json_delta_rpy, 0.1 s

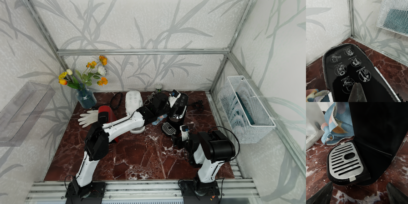R 308 -229 36, 82 35 -44, 34 -93 -12, 83. L 399 -200 250, 57 -72 -39, -78 -62 0, 0. Camera -120 -58 903, 64 0 -77, -1 -100 -1

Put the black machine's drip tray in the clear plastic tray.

{"right": {"position": {"x": -0.1, "y": -0.3, "z": -0.7}, "rotation": {"roll": -1.9, "pitch": -0.4, "yaw": 3.4}, "grip": 0.94}, "left": {"rotation": {"roll": 0.0, "pitch": 0.3, "yaw": 0.0}}}
